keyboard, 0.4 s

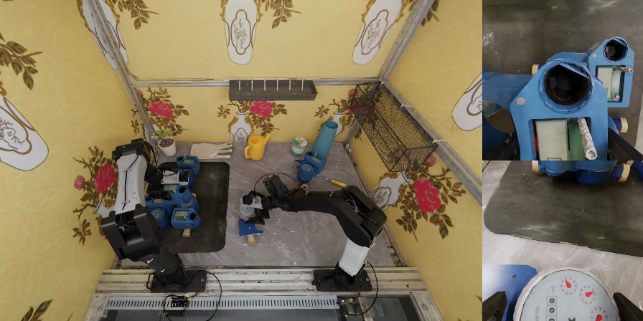R 16 807 392, -80 60 -3, -11 -9 99, 87. L -283 667 418, 25 96 11, 3 11 -99, 68. Camera 883, -1 76 65, 100 1 0

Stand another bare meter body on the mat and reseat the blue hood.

R> a2 r2 i1 j1 x29 L> x18
